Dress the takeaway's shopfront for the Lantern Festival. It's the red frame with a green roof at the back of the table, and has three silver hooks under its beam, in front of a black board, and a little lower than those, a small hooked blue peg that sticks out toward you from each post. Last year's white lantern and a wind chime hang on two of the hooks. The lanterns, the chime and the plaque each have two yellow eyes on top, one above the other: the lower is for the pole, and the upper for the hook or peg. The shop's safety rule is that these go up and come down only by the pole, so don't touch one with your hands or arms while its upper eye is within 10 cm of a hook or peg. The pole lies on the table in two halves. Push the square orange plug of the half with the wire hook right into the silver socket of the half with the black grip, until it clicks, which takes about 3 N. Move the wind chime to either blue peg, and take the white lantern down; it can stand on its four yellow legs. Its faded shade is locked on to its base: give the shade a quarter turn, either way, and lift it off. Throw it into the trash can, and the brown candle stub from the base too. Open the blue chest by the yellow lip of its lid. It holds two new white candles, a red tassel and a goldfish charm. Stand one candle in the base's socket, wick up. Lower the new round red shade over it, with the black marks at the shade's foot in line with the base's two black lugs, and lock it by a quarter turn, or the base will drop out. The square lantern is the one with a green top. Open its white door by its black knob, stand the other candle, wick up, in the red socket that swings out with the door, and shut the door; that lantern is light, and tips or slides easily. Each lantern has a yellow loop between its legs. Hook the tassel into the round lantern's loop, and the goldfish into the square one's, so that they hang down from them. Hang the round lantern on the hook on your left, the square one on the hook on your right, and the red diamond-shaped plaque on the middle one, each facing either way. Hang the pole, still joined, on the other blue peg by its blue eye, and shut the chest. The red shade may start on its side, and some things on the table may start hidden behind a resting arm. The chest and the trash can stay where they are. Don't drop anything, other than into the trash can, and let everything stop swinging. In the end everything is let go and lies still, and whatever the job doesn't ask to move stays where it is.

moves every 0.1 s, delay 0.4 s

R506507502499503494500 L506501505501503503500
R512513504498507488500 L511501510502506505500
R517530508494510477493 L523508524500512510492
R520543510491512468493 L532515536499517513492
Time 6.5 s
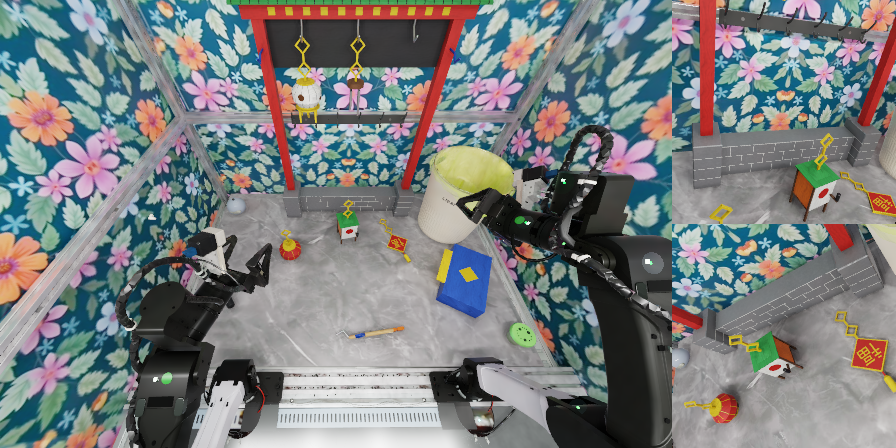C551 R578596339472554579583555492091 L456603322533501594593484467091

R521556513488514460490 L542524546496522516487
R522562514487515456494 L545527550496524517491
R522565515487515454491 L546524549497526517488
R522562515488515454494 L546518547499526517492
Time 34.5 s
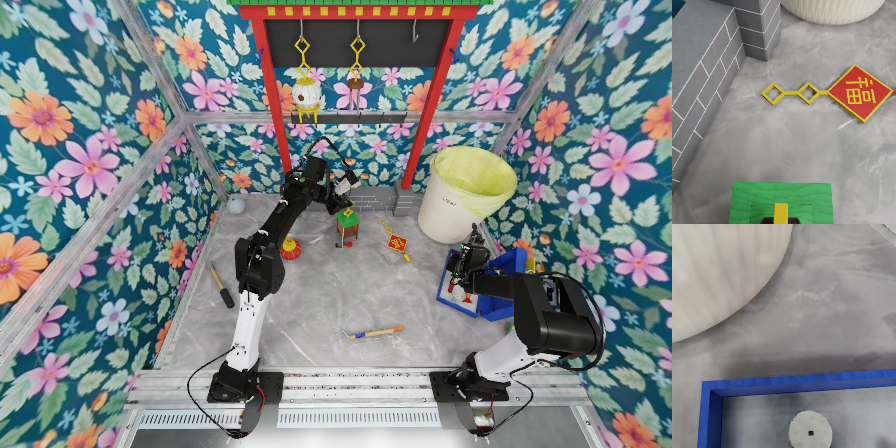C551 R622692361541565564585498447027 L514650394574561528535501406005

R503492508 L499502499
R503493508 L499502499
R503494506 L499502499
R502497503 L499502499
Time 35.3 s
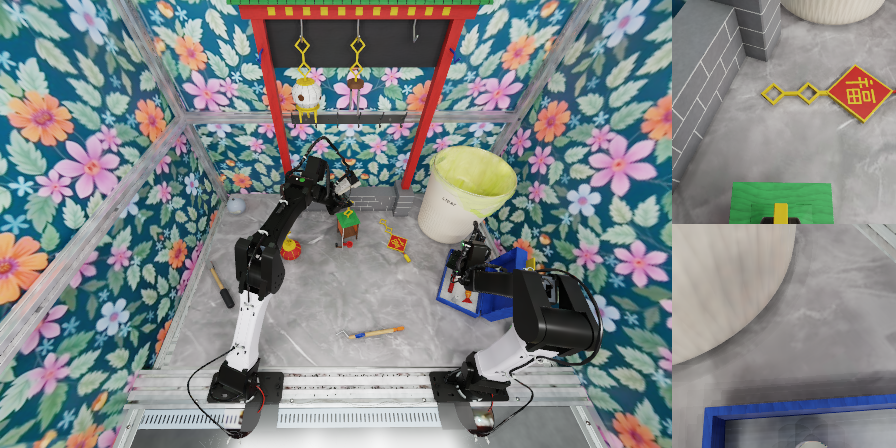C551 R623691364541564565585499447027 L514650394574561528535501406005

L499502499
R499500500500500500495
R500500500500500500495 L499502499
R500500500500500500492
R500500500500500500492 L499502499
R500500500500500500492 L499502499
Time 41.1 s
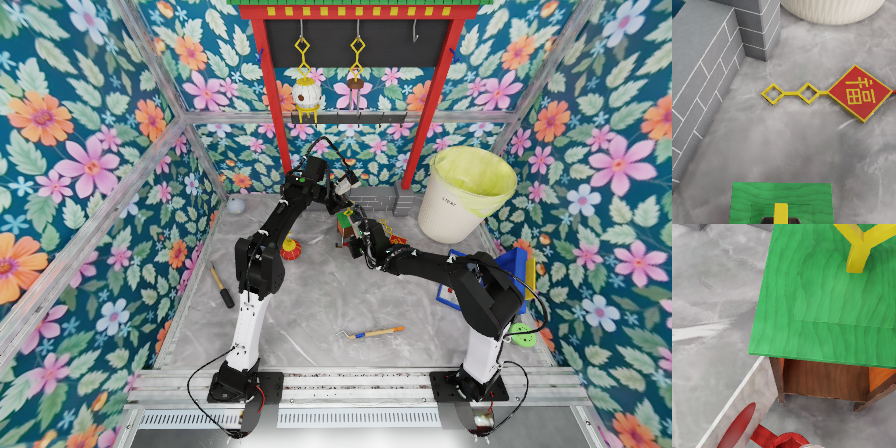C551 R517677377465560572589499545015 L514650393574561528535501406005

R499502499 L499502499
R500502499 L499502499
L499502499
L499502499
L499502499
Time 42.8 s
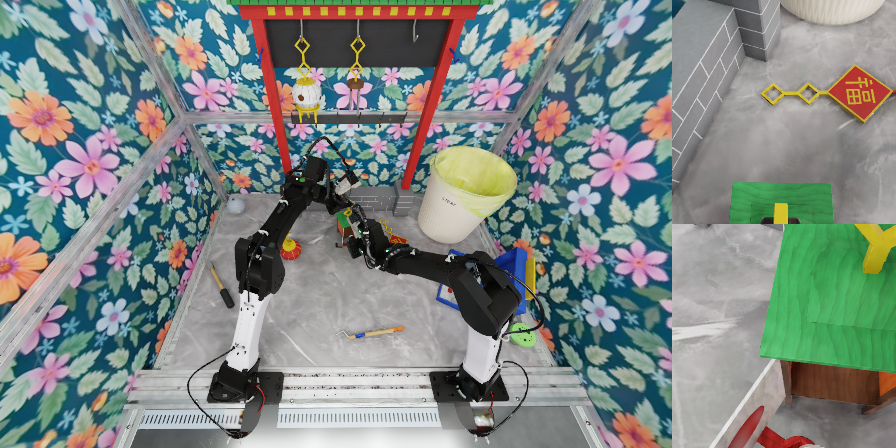C551 R516678377463560571589500546015 L514650393574561528535501406005

R498507499498500499500 L499502499
R498509499 L499502499
R497507500 L499502499
R498509499498500499500 L499502499
R498512499497500499500 L499502499
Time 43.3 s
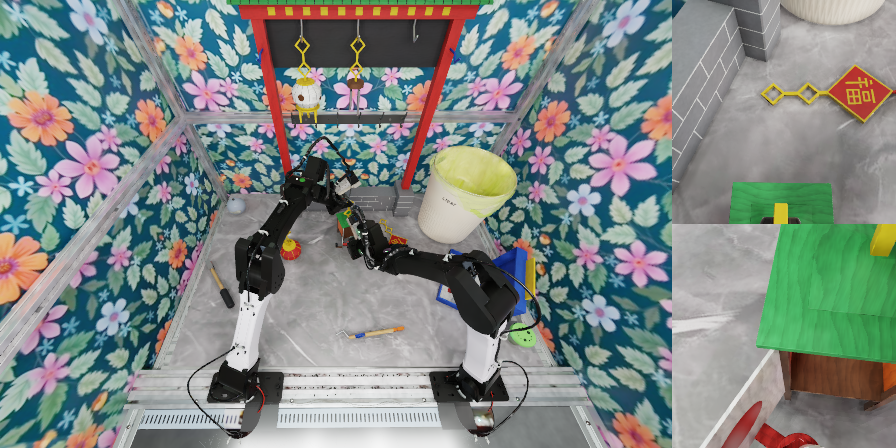C551 R516680377464561570589499547015 L514650393574561528535501406005

R499512498497500499500 L499502499
R499512497497499498500 L499502499
R500512496497499498500 L499502499
R500512496497500498500 L499502499
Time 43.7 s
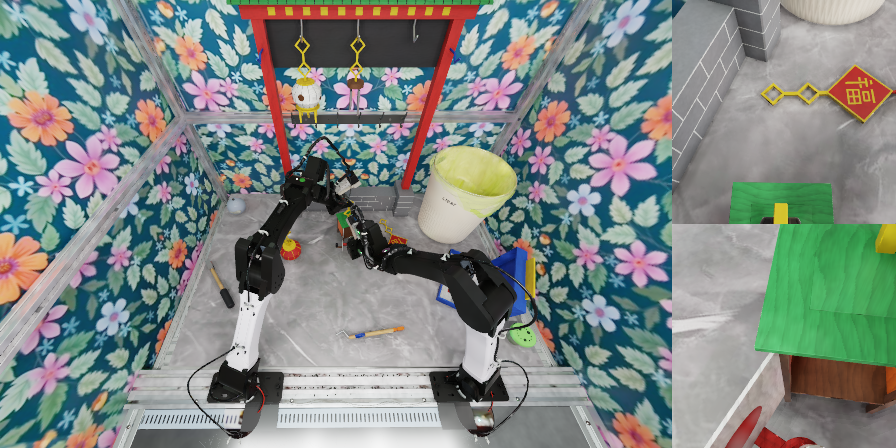C551 R515680378464562570589499546015 L514650393574561528535501406005

R500512495497500498500 L499501499
R500512496497500498500 L499502499
R500512495497499499500 L499502499
R500512495497499499500 L499502499
R500511494497499498500 L499502499
R501511494497499498500 L499502499
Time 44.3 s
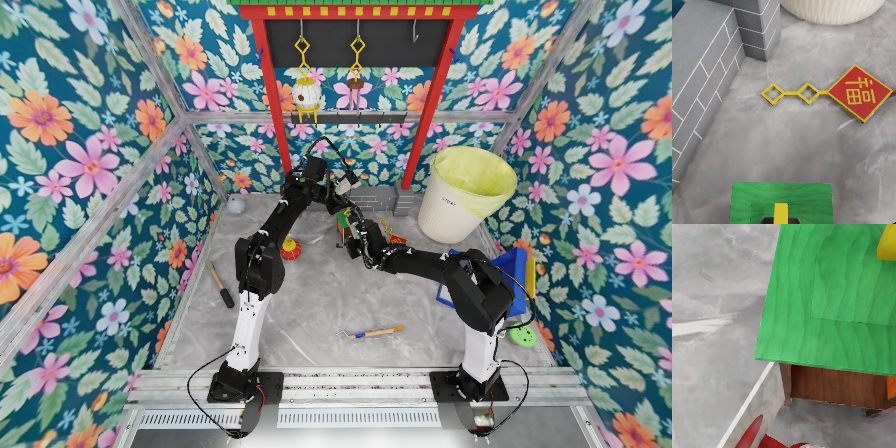C551 R515680378464561570589499546015 L514650393574561528534501406005

R501511494497499498500 L499502499
R501511494497499498500 L499502499
R501510494497499498500 L499502499
R501504494498499499500 L499502499
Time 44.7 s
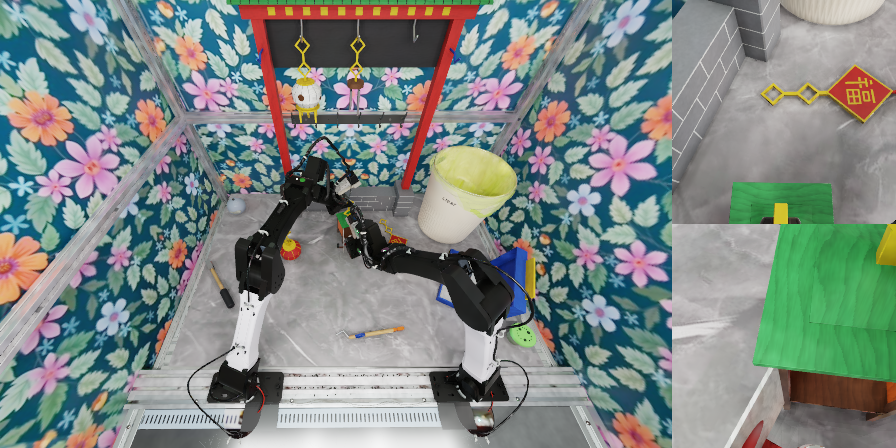C551 R515680379464561571589499546015 L514650393574561528534501406005

R501498494499499500500 L499502499
R501493494 L499501499
R501488494500499501500 L499502499
R501488494 L499502499
R501488494 L499502499
R501488494 L499502499
R502488495 L499502499
R503488497 L499502499
R505489501 L499502499
R504486505503502501500 L499502499
R504487505503502501500 L499501499
R503488505503502501500 L498502499
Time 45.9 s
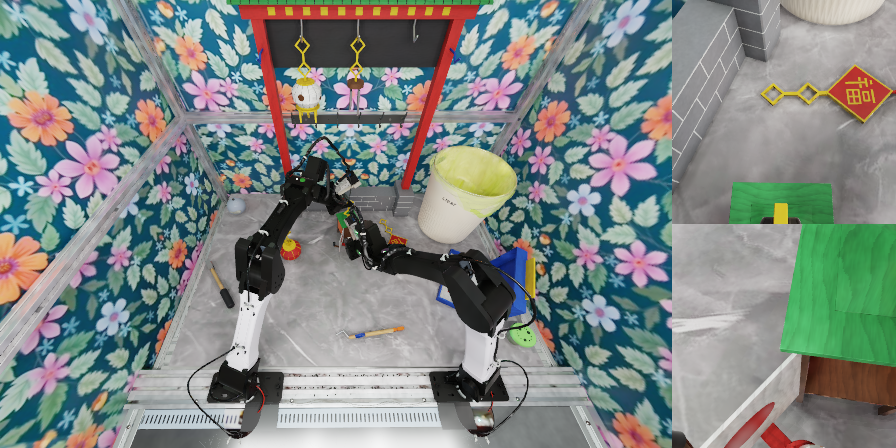C551 R514680376462562568588500548015 L514650393574561528534501406005

R500489506504502502500 L498502499
R498489507505501503500 L499502499
R498489507505501503500 L498502500
R498490507505501503500 L498502499
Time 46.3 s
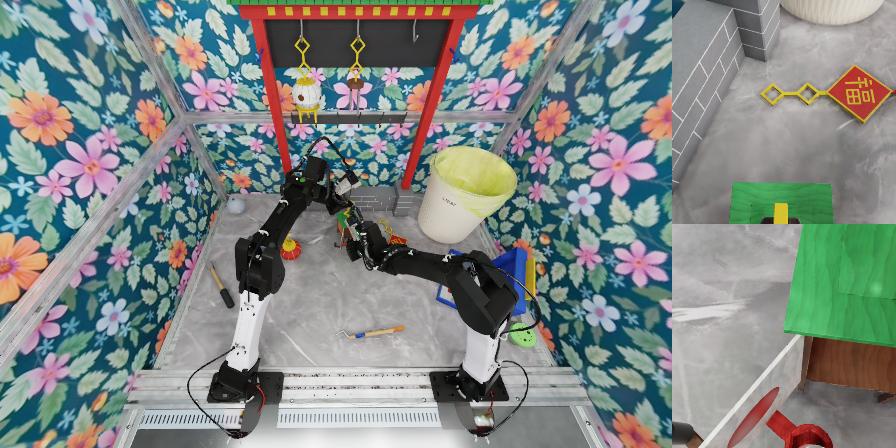C551 R515680375463564567587500549015 L514650393574561528534501406005

R498490507504501503500 L498502500
R498491506504501502500 L498502499
R498493504502501502500 L498502499
R499494503 L498502499
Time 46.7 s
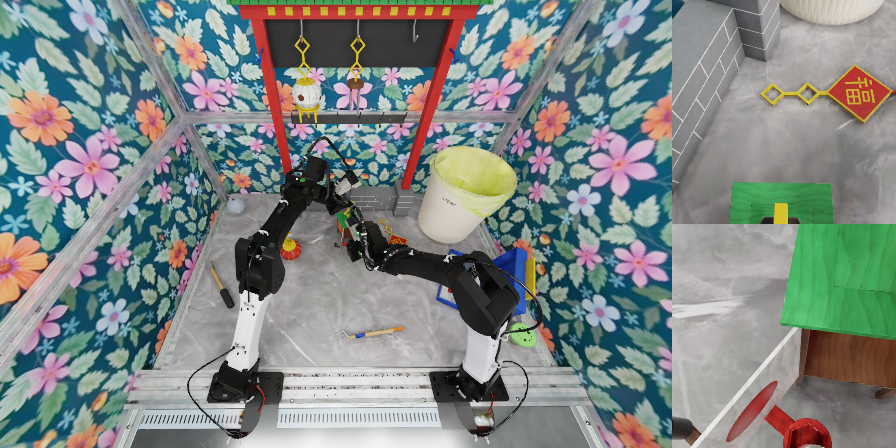C551 R515680375463564567588500548015 L514650393574561528534501406005

R499496502 L498502499
R499497501 L498502499
R499497501 L498502499
R499497501 L499502499
